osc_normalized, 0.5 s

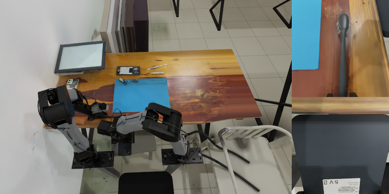R 107 73 -3, 12 -1 -99, 0 -100 1, 73. L 245 191 19, -2 -71 -70, -100 4 -1, 19. Camera -168 -43 890, 52 -1 -85, -4 -100 -1

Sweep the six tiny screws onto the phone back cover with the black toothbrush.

[0.000, 0.000, 0.000, 0.000, 0.000, 0.000, -0.45, -0.002, -0.003, -0.002, 0.000, 0.000, 0.000, 0.60]
